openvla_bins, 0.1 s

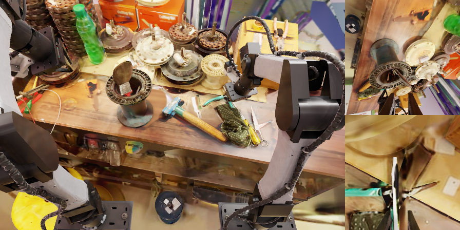R 228 -63 834, -9 31 95, 95 -26 17, 22. L -269 -126 567, 20 19 96, -28 -93 24, 18. Camera 686, 1 -55 -84

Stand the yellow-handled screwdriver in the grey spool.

128 128 128 128 128 128 59 128 128 128 128 128 128 50
